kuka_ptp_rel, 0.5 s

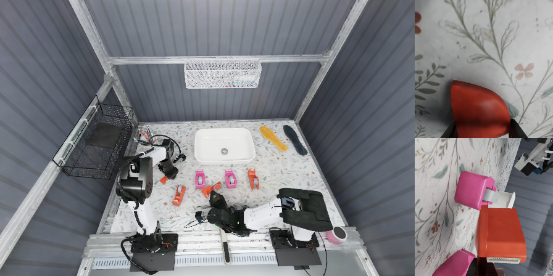R joints 82 103 39 24 55 -65, 188 42 81, 87 32 -39, 31 27 91, 9. L joints -5 107 67 -47 -1 41, 328 276 15, 1 1 -100, -74 -68 -1, 46. Camera -121 66 886, 63 0 -77, -2 -100 -1

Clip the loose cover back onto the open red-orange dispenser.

R: GRIP(0.0)
L: PTP_REL {A1 -4.94, A2 -6.16, A3 11.51, A4 -19.00, A5 5.92, A6 -0.98}
L: GRIP(1.3)
